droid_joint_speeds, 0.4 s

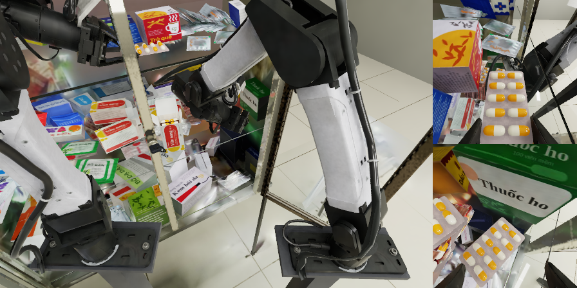R joints 44 123 77 -32 50 74, 389 -34 38, 63 -46 -63, -58 -81 1, 81. L joints 23 84 79 -83 64 85, 288 191 280, 37 -81 -45, -90 -44 4, 50. Camera -186 2 482, 72 2 -70, 2 -100 0

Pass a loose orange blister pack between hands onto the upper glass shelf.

[-0.04, -0.08, -0.13, 0.29, -0.06, -0.28, 0.17, 0.00, 0.00, 0.01, -0.03, -0.01, 0.00, 0.29]
